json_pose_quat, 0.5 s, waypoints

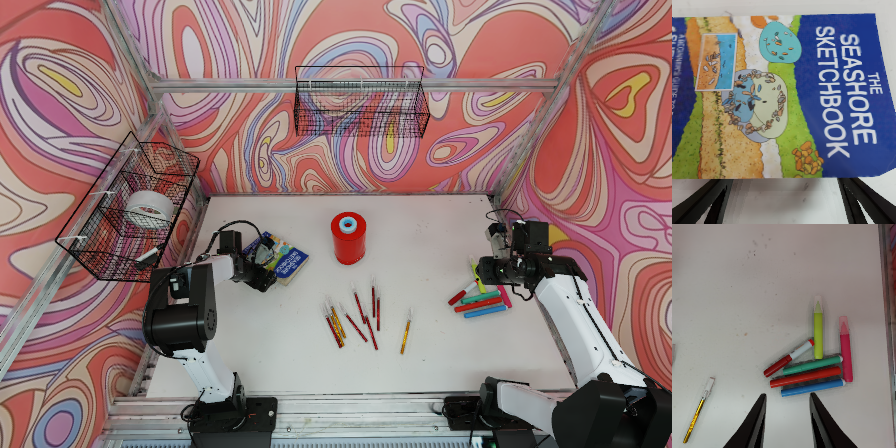R 298 -331 185, 51 1 -86, 2 -100 0, 34. L 383 291 26, 42 -29 -86, -55 -83 1, 84. Camera -115 65 881, 63 -1 -77, -1 -100 0
{"right": {"position": [0.298, -0.331, 0.185], "rotation": [0.004, -0.964, -0.008, -0.265], "gripper": 0.034}, "left": {"position": [0.383, 0.291, 0.026], "rotation": [0.081, 0.924, -0.277, 0.251], "gripper": 0.084}}

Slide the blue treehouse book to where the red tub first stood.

{"right": {"position": [0.299, -0.331, 0.185], "rotation": [0.002, -0.964, -0.008, -0.266], "gripper": 0.033}, "left": {"position": [0.453, 0.250, 0.024], "rotation": [0.076, 0.922, -0.287, 0.250], "gripper": 0.085}}
